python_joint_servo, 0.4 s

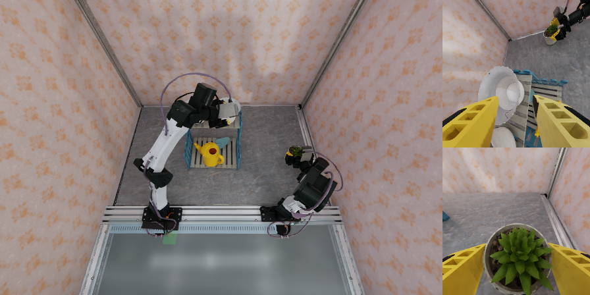R joints -42 84 18 38 -45 -19, 314 -425 85, 93 12 -34, 11 -99 -3, 86. L joints -37 110 141 -71 9 45, 343 -24 385, 46 -61 -64, -87 -17 -46, 50. Camera -160 -4 985, 50 0 -87, 0 -100 -1
right.servo_j([-0.725, 1.471, 0.314, 0.667, -0.783, -0.330])
right.gripper.move(0.086)
left.servo_j([-0.654, 1.918, 2.462, -1.240, 0.155, 0.785])
left.gripper.move(0.050)

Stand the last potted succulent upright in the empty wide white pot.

right.servo_j([-0.705, 1.333, 0.410, 0.465, -0.780, -0.326])
right.gripper.move(0.075)
left.servo_j([-0.633, 1.861, 2.488, -1.348, 0.156, 0.761])
